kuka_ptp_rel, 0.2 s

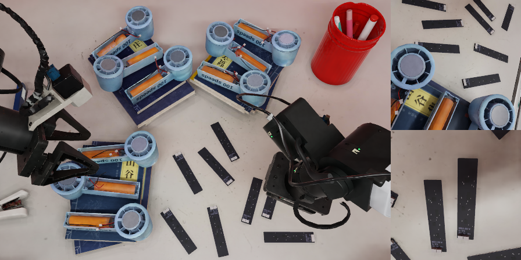R joints 39 71 48 -55 0 60, 185 -161 90, 16 13 -98, -36 -92 -18, 31. L joints -7 76 62 -67 47 49, 224 157 186, 2 -74 -67, -86 -36 36, 75. Camera -2 -3 711, 44 -2 -90, -2 -100 1

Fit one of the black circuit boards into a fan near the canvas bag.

R: PTP_REL {A1 -0.03, A2 0.01, A3 0.03, A4 -0.09, A5 -0.02, A6 0.05}
R: GRIP(30.6)
L: PTP_REL {A1 -0.01, A2 0.17, A3 0.14, A4 -0.15, A5 0.01, A6 -0.12}
L: GRIP(73.8)
